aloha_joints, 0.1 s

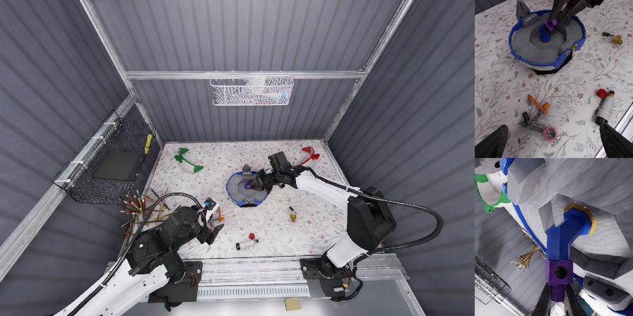R joints 29 98 68 -24 -38 81, 317 -8 133, 10 77 -63, -59 -47 -66, 14. L joints -47 32 38 -46 -2 -2, 154 150 179, 55 -53 -64, -69 -72 0, 89. Camera -59 56 792, 64 -1 -77, -2 -100 -1
[-0.816, 0.557, 0.659, -0.803, -0.028, -0.037, 1.00, 0.501, 1.719, 1.186, -0.424, -0.660, 1.411, 0.15]

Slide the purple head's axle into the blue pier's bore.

[-0.816, 0.557, 0.659, -0.803, -0.028, -0.037, 1.00, 0.489, 1.742, 1.212, -0.459, -0.676, 1.403, 0.00]
